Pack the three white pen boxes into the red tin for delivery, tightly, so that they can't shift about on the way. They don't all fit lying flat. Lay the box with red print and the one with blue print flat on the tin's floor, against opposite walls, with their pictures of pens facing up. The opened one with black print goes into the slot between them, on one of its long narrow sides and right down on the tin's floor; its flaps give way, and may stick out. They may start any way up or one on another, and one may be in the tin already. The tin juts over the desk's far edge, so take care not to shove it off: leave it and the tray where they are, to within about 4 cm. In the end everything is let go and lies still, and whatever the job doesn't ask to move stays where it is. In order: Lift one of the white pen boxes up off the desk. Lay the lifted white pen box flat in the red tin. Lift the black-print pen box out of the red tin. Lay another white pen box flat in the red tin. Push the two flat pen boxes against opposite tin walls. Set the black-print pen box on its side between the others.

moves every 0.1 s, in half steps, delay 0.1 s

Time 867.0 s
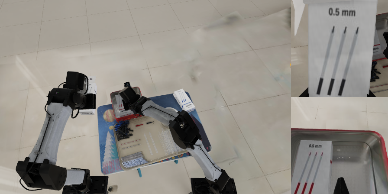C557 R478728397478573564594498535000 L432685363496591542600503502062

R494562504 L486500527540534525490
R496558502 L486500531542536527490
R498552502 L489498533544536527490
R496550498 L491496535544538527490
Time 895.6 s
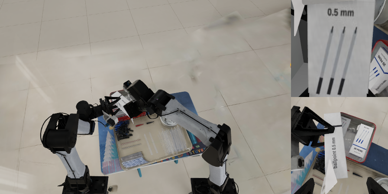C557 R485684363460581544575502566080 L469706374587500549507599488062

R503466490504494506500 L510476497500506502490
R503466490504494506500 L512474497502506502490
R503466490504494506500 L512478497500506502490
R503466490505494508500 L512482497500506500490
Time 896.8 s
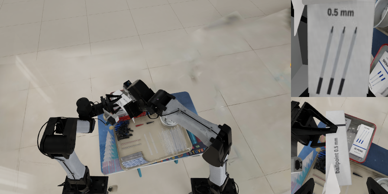C557 R485683362459580544574502567080 L470701374588501547506599488062

R501476492502496506500 L506492500
R501478492502496504500 L506492498
R502478494502496504500 L506492498
R502478494502496504500 L504492498
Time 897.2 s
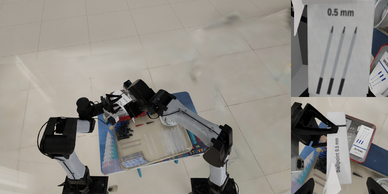C557 R485682362459580544574502567080 L471701374588501547506599488062

R502478494502496504500 L504492498
R502478494502496504500 L504492498
R502478494502496504500 L504492498
R502478494502496504500 L504492498
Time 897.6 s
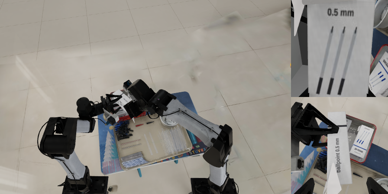C557 R485682362458580543574502568080 L471701374588501547506599488062

R502480496 L504492498
R502486498 L504494500
R500494500
R500496502
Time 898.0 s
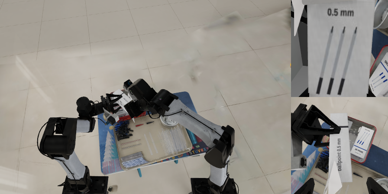C557 R485680361457579543573503569080 L471700374589500546506599489062

R500496502
hold
R500496502
R500496502
hold
R500496502
R500496502
R483506517
R470512530500500504500
R467520535
R467548535
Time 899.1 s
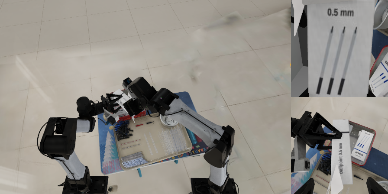C557 R483677363453576545572504569080 L471700373589500545506599489062

R471562532494500496500
R475556532
R480540528
R482532528
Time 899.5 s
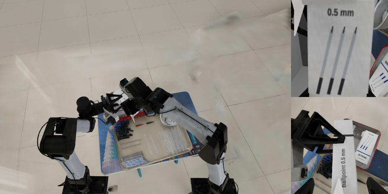C557 R480683365455579542572504570080 L471700373589500545506599489062

R482530526
R482536528
R482542528
R482544528
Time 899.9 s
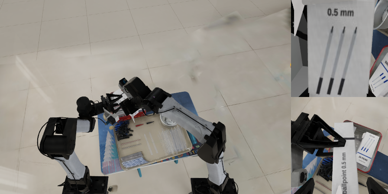C557 R479683366454578543572505570080 L471700373589500545506599489062

R484542525
R486536523
R490530521
R491528519
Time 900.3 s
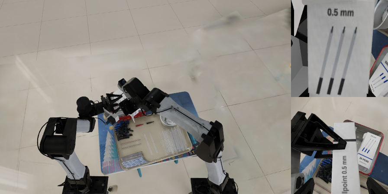C557 R478685367454578542572505570080 L471700373589500545506599489062

R491528519
R493528519
R493528519
R493528517
R493530517
R493528517
R493528517
R493528517
R493530517
R493530517
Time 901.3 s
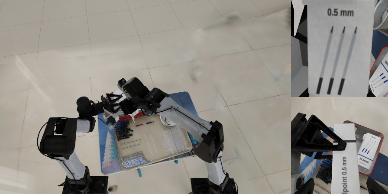C557 R477685367454578543572505570080 L471700373589500545506599489062

R493526515
R495522512
R495518512
R495518510
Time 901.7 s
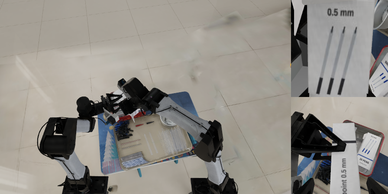C557 R477686368454578542572505570080 L471700373589500545506599489062

R495518510
R495518510
R495518510
R495518510
R495518510
R495518510
R497516510
R499510508
R500502504
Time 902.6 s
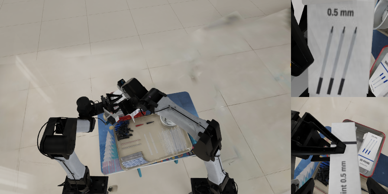C557 R477689369455579542572504569080 L471700374589500545506599488062

hold
hold
hold
R500498500500500500460
R500498500500500500460
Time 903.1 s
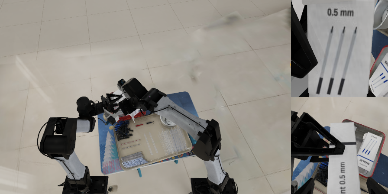C557 R477689369455579542572504569063 L471700374589500545506599488062

R500498500500500500460
R496498496500498500460
R496498496500498500460
R496498496500498500460
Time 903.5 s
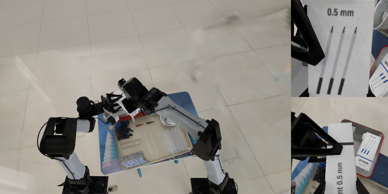C557 R477689370455579543573504569041 L471700373589500545506599488062

R498498496500498500460
R496498496 L500500500500500500534
R496498496 L500500500500500500534
R496498496 L500500500500500500529
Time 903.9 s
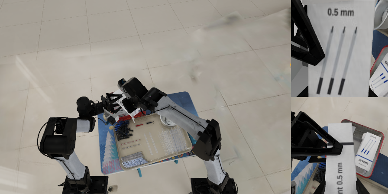C557 R477690370456579542572504569041 L471699374589500545506599489093

R496494496
R496488498
R496486498
R496486498
R496486498
R496486498
R495498514506510504490 L471504486
R493508533510522503490 L444504474
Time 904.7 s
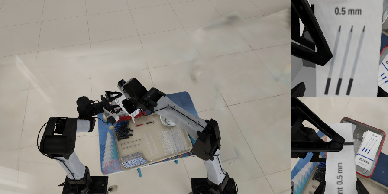C557 R477691370456580541572504569041 L471699373589500545506599489094

R492508531508520505490 L448504474
R494520549512532505490 L445490468494494498500
R493522563517542507490 L445480462490490495500
R492528579521554508490 L449476464479482490500
